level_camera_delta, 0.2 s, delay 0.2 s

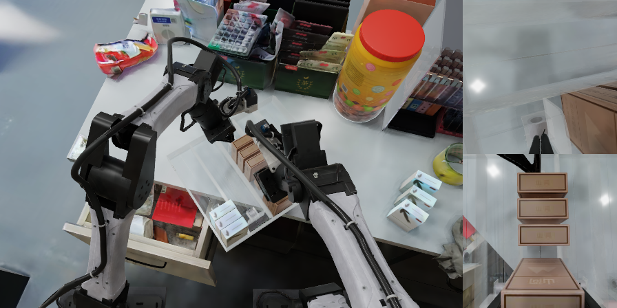R 84 727 294, -23 87 43, 85 -3 52, 54. L -6 816 424, 45 89 -9, 38 -28 -88, 0. Camera 860, 0 91 42, 100 0 0

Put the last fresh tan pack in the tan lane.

R500514500494500499488 L485525497497500509500
